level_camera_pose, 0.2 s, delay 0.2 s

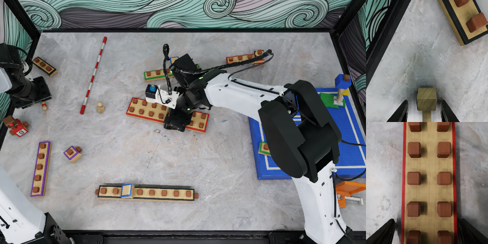R -41 702 381, -48 87 10, 24 2 97, 83. L -467 701 447, -19 92 36, 90 1 45, 43. Camera 717, 0 89 45, 100 0 0
R490676345452587510524502597083 L383675362481592536590501545043

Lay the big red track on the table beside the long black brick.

R488675347452587513525499597084 L383674363480591537589501545042
